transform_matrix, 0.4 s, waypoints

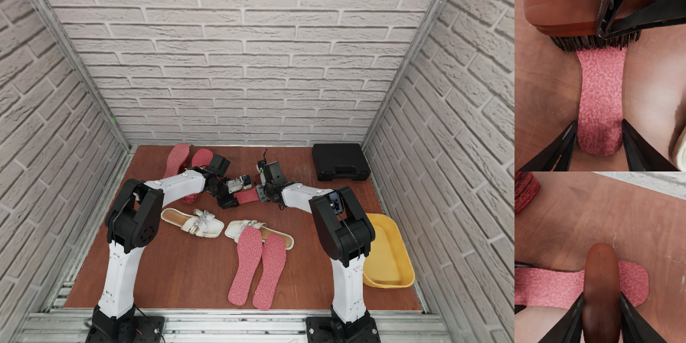R 476 -93 42, 61 23 -76, 38 -92 2, 43. L 443 32 17, 23 -39 -89, -94 -33 -10, 57. Camera -52 -57 802, 63 -1 -78, 0 -100 1
right matrix: 0.698 0.380 0.607 0.476 0.303 -0.925 0.230 -0.093 0.649 0.023 -0.761 0.042; gripper: 0.043
left matrix: 0.257 -0.938 0.232 0.443 -0.858 -0.332 -0.392 0.032 0.445 -0.098 -0.890 0.017; gripper: 0.057

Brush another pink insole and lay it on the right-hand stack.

right matrix: 0.714 0.370 0.595 0.497 0.326 -0.927 0.185 -0.153 0.620 0.062 -0.782 0.036; gripper: 0.028
left matrix: 0.246 -0.946 0.212 0.441 -0.866 -0.312 -0.391 0.032 0.436 -0.087 -0.896 0.020; gripper: 0.046
